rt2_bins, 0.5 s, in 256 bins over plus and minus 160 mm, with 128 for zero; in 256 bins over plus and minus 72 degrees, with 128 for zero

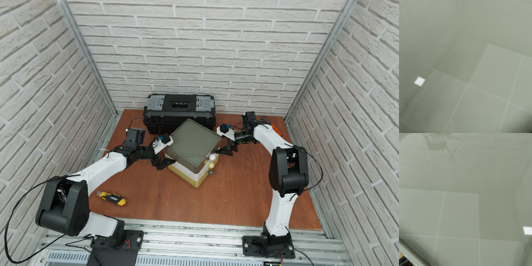R 391 -97 169, -1 88 -47, 100 4 6, 80. L 333 127 157, 39 -72 -56, -89 -44 -6, 92. Camera -123 -25 859, 64 2 -77, 4 -100 1

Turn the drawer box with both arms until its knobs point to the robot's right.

0 148 145 128 129 120 144 37 113 123 134 126 129 159 0
